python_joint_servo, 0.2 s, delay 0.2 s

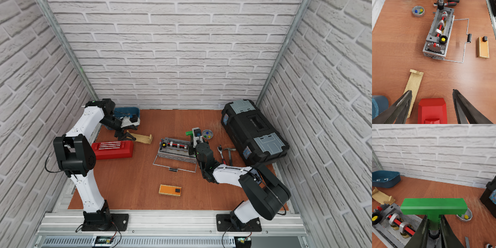R joints 38 86 31 43 23 4, 370 -102 177, 95 24 -20, 25 -97 1, 19. L joints 3 115 104 -79 40 89, 390 215 177, 3 -64 -77, -100 -4 0, 62. Camera -123 -59 886, 64 0 -77, 0 -100 1
right.servo_j([0.656, 1.500, 0.538, 0.752, 0.395, 0.065])
right.gripper.move(0.019)
left.servo_j([0.046, 2.011, 1.824, -1.387, 0.692, 1.554])
left.gripper.move(0.062)

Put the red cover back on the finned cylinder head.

right.servo_j([0.841, 1.633, 0.701, 0.603, 0.943, 0.256])
right.gripper.move(0.000)
left.gripper.move(0.061)
